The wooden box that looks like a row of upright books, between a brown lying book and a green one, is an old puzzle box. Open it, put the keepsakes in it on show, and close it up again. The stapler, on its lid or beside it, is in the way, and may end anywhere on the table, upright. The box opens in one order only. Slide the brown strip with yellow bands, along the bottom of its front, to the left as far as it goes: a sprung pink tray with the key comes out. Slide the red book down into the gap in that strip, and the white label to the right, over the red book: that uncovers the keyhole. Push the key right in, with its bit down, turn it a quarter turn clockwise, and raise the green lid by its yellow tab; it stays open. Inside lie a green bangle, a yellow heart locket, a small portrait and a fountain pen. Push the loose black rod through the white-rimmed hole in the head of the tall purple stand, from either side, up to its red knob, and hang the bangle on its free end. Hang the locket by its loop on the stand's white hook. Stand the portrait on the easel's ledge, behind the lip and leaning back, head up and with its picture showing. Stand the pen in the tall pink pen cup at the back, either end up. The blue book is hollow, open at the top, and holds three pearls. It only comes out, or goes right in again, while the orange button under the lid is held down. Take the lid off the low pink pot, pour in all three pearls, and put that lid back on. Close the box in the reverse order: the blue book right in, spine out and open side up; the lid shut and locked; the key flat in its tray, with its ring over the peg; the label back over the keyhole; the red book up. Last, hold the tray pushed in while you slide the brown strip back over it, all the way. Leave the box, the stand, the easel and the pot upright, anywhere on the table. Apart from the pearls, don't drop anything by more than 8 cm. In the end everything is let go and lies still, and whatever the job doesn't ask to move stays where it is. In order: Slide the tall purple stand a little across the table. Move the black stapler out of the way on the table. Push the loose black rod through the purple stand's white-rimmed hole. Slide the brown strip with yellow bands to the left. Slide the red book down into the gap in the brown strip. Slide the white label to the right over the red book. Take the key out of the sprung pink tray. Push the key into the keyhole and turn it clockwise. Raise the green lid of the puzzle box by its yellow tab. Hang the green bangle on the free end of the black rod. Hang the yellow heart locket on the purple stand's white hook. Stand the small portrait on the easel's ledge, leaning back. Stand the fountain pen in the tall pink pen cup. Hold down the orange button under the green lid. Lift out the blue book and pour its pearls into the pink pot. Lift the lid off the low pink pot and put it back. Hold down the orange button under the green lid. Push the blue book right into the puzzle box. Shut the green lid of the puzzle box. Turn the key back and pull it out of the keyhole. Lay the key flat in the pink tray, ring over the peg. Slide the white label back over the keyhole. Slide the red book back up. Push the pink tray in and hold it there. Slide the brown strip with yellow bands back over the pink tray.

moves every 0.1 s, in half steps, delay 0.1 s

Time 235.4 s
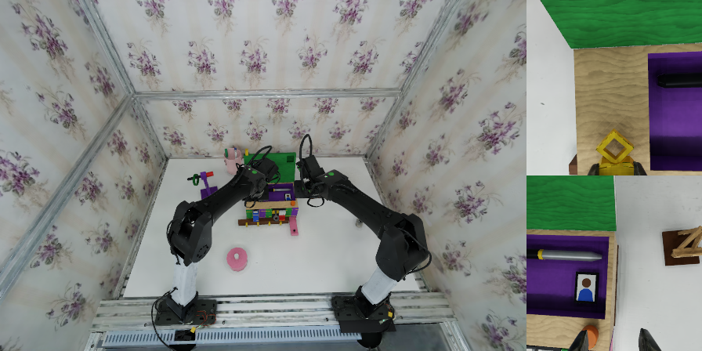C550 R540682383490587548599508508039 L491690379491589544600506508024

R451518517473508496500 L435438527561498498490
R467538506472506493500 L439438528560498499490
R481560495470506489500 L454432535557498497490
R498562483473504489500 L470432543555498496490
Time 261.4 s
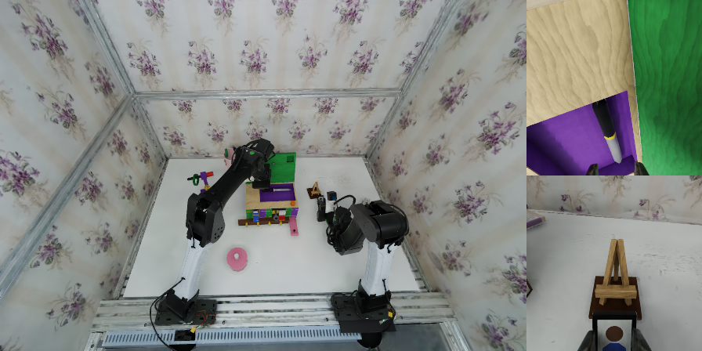C550 R571710388483525595598500518029 L508688393525593528507469595026

R499454530519500505490 L481528492487498507500
R497456539521500506490 L479532491487498507500
R497462542519500505490 L479532491487498507500
R498464537519500505490 L479532491487498507500
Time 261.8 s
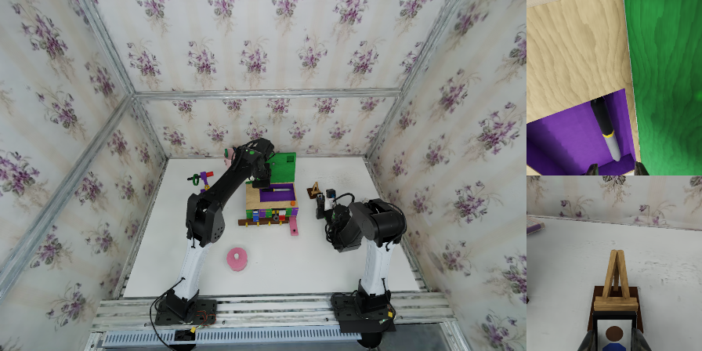C550 R570709393483523596598500518029 L508687393525593529507469595026

R500462531517500504490 L479534491487498507500
R501462527517500504490 L479534491488498508500
R501460524517500504490 L478534490485498509500
R501464524517500504490 L478534490485498509500
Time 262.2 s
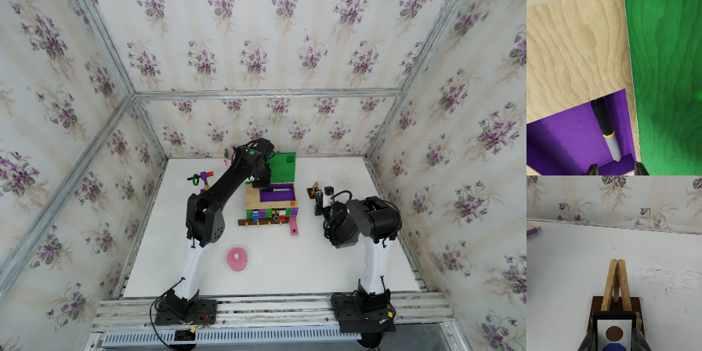C550 R569710397483521596598500518029 L508688393525593528507469595026

R501462521517500504490 L479532491487498507500
R502462520517500504490 L481530492488498508500
R502458520517500504490 L479530494488498508500
R503456515517500504490 L479530491487498507500
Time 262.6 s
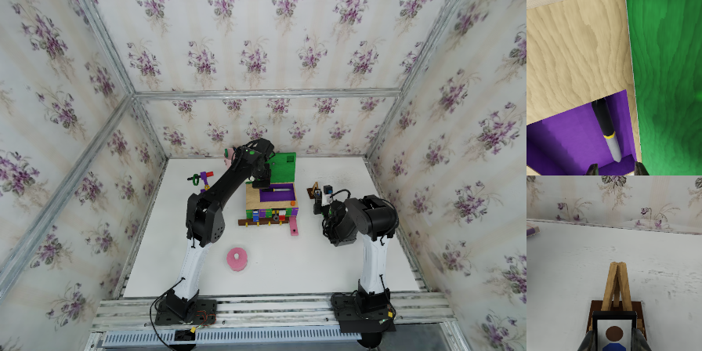C550 R569711399483521596598500518029 L508688393525593528507469595026

R503456513517500504490 L479530491487498507500
R504458508515500504490 L481530492487498507500
R504458508515500504490 L481530492488498508500
R504458508516500505490 L479530494488498508500
R504458508515500504490 L481530492487498507500
R504458508515500504490 L481530492487498507500
R504458508516500503490 L481530492487498507500
R504458508516500503490 L481530492488498508500
R504458508516500505490 L481530492488498508500
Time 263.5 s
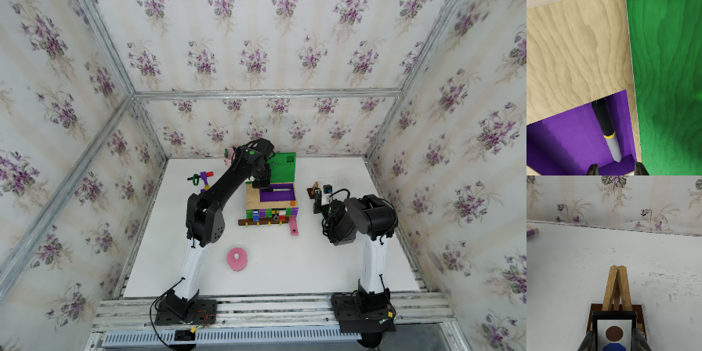C550 R569711399483520596598500518029 L508688393524593528507470595026

R504458508516500505490 L482528493489498507500
R504458508515500504490 L482522493491498505500
R504456508516500503490 L482522493491498505500
R504456508517500504490 L482522493491498505500
R504456508517500504490 L485522493491498505500
R504456508516500505490 L485522493491498505500
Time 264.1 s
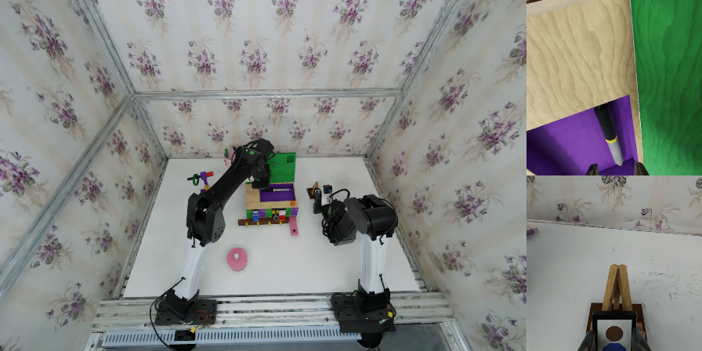C550 R569711399483521596598500518029 L507689393524593527507471595026

R504454508516500505490 L487522494491498505500
R504456508516500505490 L488520493492500504500
R504454508517500504490 L489518494492500504500
R504454508517500504490 L489516494493500505500
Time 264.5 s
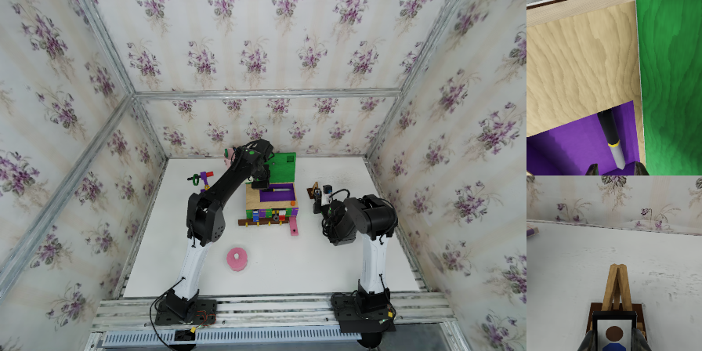C550 R569711399483521596598500518029 L507690393523594526507472596026

R504454508517500504490 L489516494493500505500
R504454508517500504490 L491516495493500505500
R504454508516500505490 L492516494495500503500
R504458508515500504490 L492516494495500503500
R504462508513500503490 L492514494495500503500
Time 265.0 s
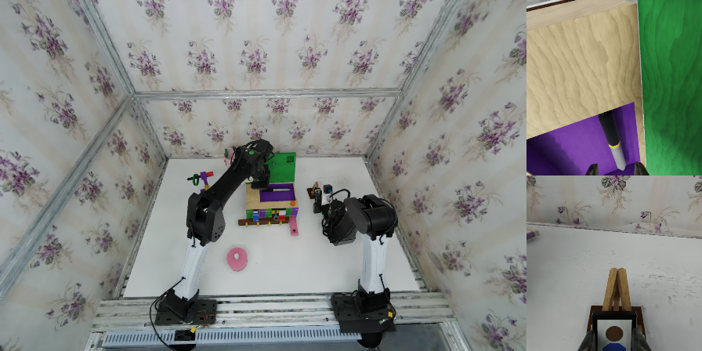C550 R569710399483519597598500518029 L507690393523594526507472596026

R504462508513500503490 L492514494495500503500
R503462505513500503490 L492512494495500503500
R503464505513500503490 L492512494495500503500
R503464505513500503490 L494512495495500503500
R503464505513500503490 L493512497495500503500
R503464505513500503490 L493512497495500503500
R503464505512500504490 L494512495495500503500
R503468505510500503490 L493512497495500503500
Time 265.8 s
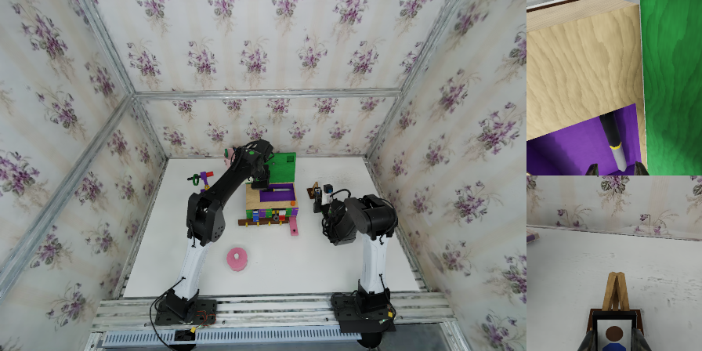C550 R570709400483517597598500517029 L507690393523594526507472596026

R500474503509498502490 L494512495495500503500
R497476503507498501490 L494512495495500503500
R497476503506498502490 L493512497495500503500
R497478503506498502490 L493512497495500503500
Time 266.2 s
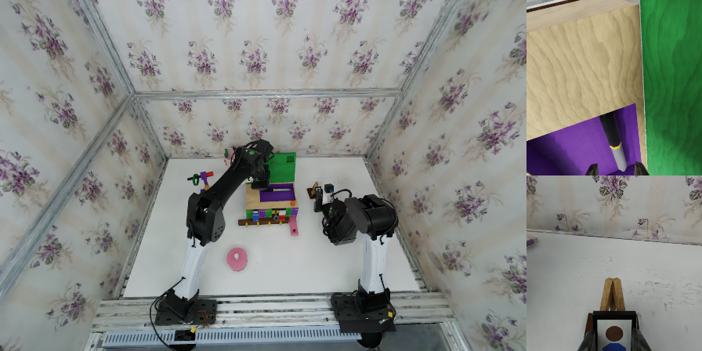C550 R570708400483516597599500517029 L507690393523594526507472596026

R497478503506498502490 L493512497495500503500
R497478503506498502490 L493512497495500503500
R497478503506498502490 L493512497495500503500
R497478503506498502490 L493510497
R497478503506498502490 L494506498
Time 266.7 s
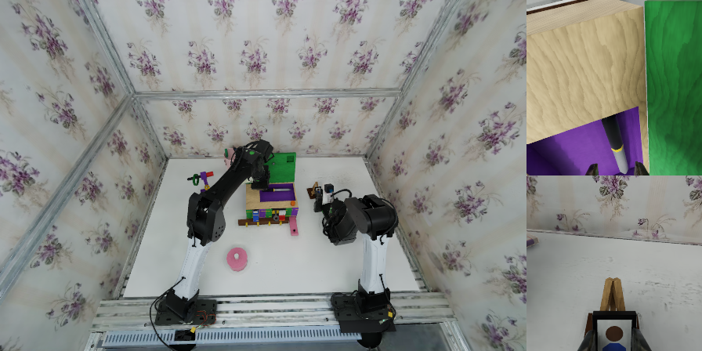C550 R570708400483516597598500517029 L506691392522595524507474596026

R497478503506498502490 L497502497
R497478503506498502490
R499480502
R499486502
